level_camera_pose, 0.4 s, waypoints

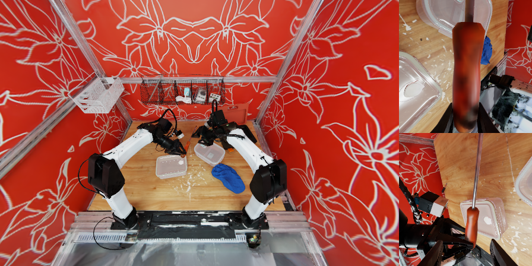R -22 558 428, -76 62 20, 60 78 -15, 54. L -101 614 366, 70 70 -14, 68 -71 -19, 28. Camera 790, -1 76 65, 100 1 0
R494640357424562520560578485054 L475653342570570486568429481028

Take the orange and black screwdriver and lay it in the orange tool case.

L479649344575565488562424482017
